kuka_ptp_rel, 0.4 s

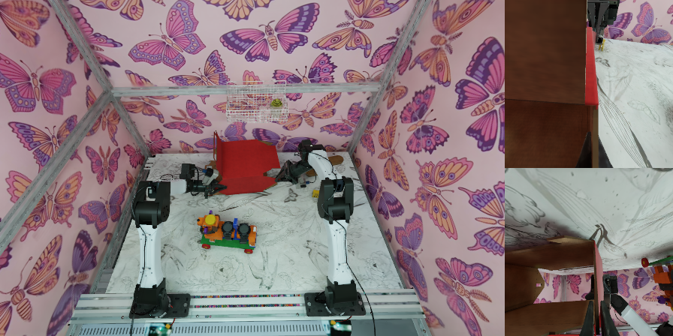R joints 4 141 126 -70 -48 102, 483 -140 100, -1 74 -67, -99 6 8, 7. L joints -4 138 87 -6 76 51, 469 109 65, 7 -98 -19, -99 -9 9, 3. Camera -107 -27 906, 63 0 -77, -1 -100 -1

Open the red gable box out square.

R: PTP_REL {A1 0.02, A2 0.07, A3 -0.10, A4 -0.29, A5 0.65, A6 -0.13}
R: GRIP(24.0)
L: PTP_REL {A1 0.07, A2 0.34, A3 0.27, A4 -0.01, A5 0.34, A6 -0.45}
L: GRIP(0.0)
